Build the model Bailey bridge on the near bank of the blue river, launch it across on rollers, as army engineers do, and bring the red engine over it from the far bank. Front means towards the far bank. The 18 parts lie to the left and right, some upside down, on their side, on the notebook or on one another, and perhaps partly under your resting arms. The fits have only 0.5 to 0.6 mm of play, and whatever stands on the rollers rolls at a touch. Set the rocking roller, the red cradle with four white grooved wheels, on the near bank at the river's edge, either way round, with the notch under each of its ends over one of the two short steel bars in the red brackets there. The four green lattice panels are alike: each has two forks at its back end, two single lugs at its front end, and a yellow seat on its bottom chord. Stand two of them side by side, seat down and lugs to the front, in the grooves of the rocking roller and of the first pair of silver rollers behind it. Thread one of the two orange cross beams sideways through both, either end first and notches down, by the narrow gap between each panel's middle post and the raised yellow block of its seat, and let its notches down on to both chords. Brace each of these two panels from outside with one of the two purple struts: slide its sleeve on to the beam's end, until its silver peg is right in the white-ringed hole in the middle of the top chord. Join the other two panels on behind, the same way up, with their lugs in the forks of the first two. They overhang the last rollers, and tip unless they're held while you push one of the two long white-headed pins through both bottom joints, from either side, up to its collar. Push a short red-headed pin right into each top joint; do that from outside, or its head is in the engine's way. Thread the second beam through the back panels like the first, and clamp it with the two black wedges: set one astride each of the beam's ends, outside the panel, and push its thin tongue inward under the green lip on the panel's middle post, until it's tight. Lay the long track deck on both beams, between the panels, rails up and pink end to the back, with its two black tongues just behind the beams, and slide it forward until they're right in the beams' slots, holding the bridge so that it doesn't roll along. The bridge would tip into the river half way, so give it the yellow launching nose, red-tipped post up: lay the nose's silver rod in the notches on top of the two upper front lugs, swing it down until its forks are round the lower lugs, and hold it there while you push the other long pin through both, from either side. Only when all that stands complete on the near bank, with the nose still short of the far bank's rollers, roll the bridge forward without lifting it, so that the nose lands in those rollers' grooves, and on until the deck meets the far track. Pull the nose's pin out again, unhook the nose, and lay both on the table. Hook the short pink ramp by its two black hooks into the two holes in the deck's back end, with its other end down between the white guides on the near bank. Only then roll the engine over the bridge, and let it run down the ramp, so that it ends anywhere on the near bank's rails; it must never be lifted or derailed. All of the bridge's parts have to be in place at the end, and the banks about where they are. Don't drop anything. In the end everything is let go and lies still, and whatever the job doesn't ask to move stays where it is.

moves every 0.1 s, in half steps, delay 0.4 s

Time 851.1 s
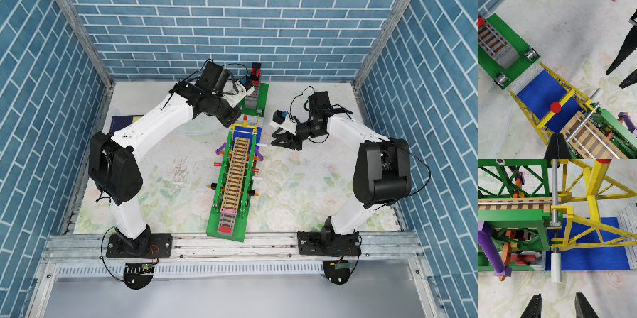C560 R535688375425565513519501598030 L506667385553576537558499418000

R567484495481544485500 L467480396468470518500
R567484495484544485500 L466472397475468517500
R567480495488544486500 L464464398479468516500
R568480496491544487500 L464464396483468514500
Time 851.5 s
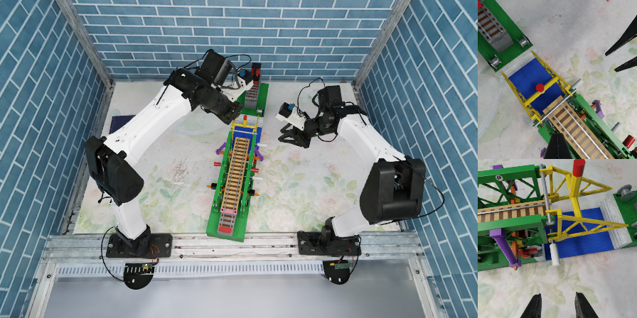C560 R541678373432570523534502594030 L505658376549582530565489425000

R570480498492544488500 L463470397486466515500
R568484499491544489500 L463478400488466516500
R567486500492546488500 L463486400490464516500
R565488502495546488500 L463492403493462517500
